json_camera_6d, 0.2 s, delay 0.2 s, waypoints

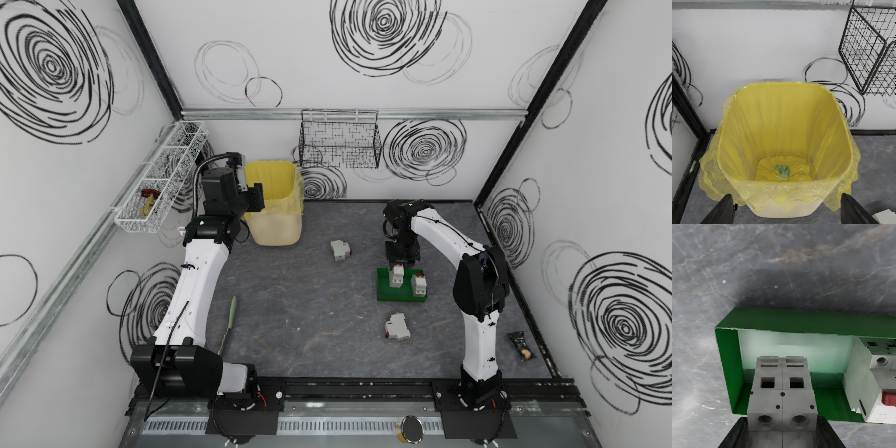R 199 142 905, -5 72 69, 100 5 2, 33. L -238 -99 756, 1 -47 88, 100 1 -1, 59. Camera 888, 0 -65 -76
{"right": {"position": [0.199, 0.142, 0.905], "rotation": [0.026, -0.691, 0.722, 0.998, 0.055, 0.016], "gripper": 0.033}, "left": {"position": [-0.238, -0.099, 0.756], "rotation": [0.002, -0.884, -0.468, 1.000, 0.005, -0.006], "gripper": 0.059}}

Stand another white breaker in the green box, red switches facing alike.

{"right": {"position": [0.201, 0.141, 0.897], "rotation": [0.028, -0.690, 0.723, 0.999, 0.049, 0.007], "gripper": 0.000}, "left": {"position": [-0.238, -0.099, 0.757], "rotation": [-0.001, -0.883, -0.469, 1.000, 0.002, -0.007], "gripper": 0.058}}
